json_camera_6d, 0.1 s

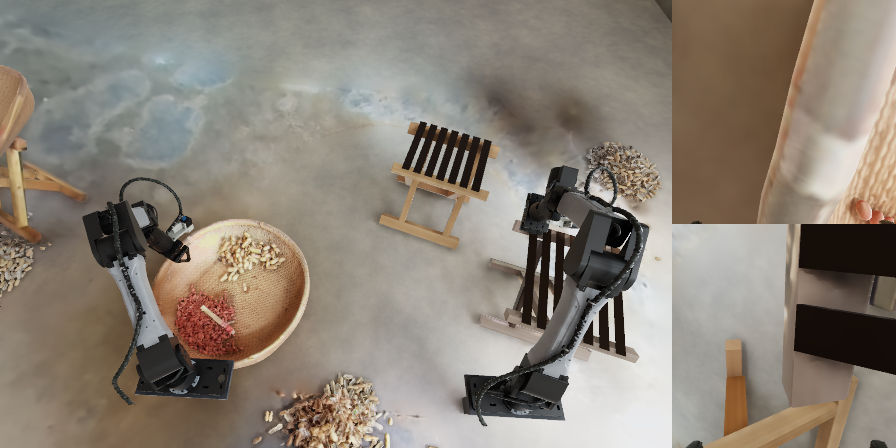R 578 -20 1086, 10 15 98, -28 95 -11, 71. L -535 105 1224, 15 46 87, 87 36 -34, 74. Camera 1202, 1 -51 -86
{"right": {"position": [0.578, -0.020, 1.086], "rotation": [0.954, 0.265, -0.141, -0.281, 0.953, -0.111], "gripper": 0.071}, "left": {"position": [-0.535, 0.105, 1.224], "rotation": [0.472, -0.810, 0.349, 0.869, 0.360, -0.341], "gripper": 0.074}}

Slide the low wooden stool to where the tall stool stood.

{"right": {"position": [0.575, -0.006, 1.081], "rotation": [0.942, 0.279, -0.184, -0.309, 0.937, -0.163], "gripper": 0.070}, "left": {"position": [-0.535, 0.106, 1.224], "rotation": [0.472, -0.809, 0.349, 0.869, 0.360, -0.341], "gripper": 0.075}}
